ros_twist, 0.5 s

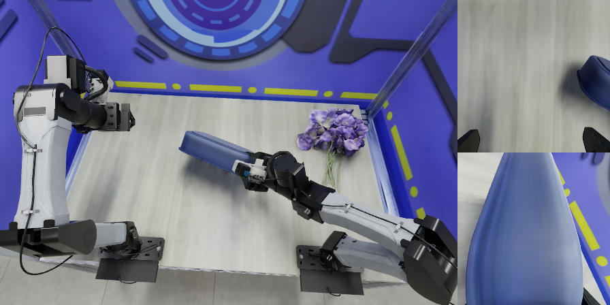R 237 -39 168, 60 69 -41, 75 -31 58, 68. L 270 319 312, 47 -8 -88, 2 -99 11, 91. Camera -130 -8 873, 50 3 -87, 5 -100 0

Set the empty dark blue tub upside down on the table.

right_twist: {linear: {x: 0.001, y: -0.001, z: 0.017}, angular: {x: -0.25, y: -0.28, z: 0.17}}
right_gripper: {position: 0.050}
left_twist: {linear: {x: 0.009, y: 0.038, z: -0.005}, angular: {x: 0.09, y: 0.00, z: -0.03}}
left_gripper: {position: 0.092}
